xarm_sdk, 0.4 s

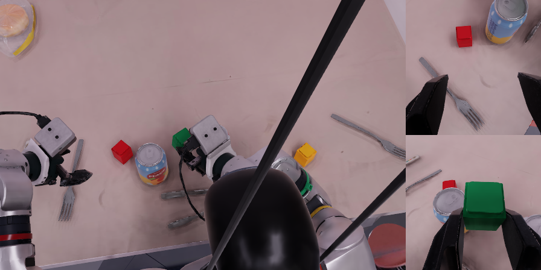R 295 42 154, 75 48 -46, 51 -86 -7, 32. L 298 254 156, 34 -54 -77, -83 -55 2, 66. Camera -105 94 906, 48 -10 -87, -20 -98 0
right.set_servo_cartesian([294.7, 42.1, 154.3, -171.9, -62.5, 23.5])
right.set_gripper_position(328)
left.set_servo_cartesian([297.6, 254.2, 155.8, 178.5, -39.6, -55.4])
left.set_gripper_position(673)

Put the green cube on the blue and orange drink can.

right.set_servo_cartesian([287.8, 71.7, 146.7, -177.6, -60.2, 26.8])
right.set_gripper_position(180)
left.set_servo_cartesian([297.6, 254.3, 155.8, 178.5, -39.7, -55.4])
left.set_gripper_position(671)
